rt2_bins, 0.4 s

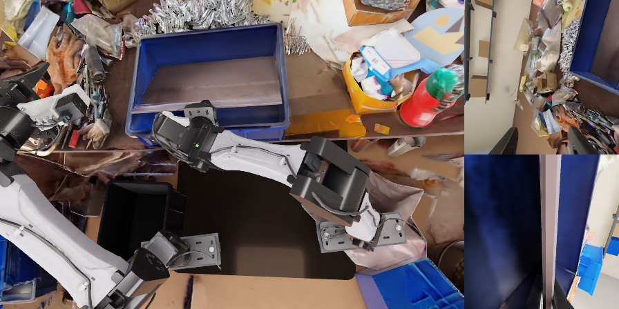R 351 108 144, 83 -9 -55, 55 -5 83, 7. L 312 325 415, 86 -30 -41, -46 -14 -87, 51. Camera 10 -3 873, 27 8 -96, -11 -99 -11

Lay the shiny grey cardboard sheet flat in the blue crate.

0 135 129 127 140 168 142 181 128 128 128 128 128 128 110
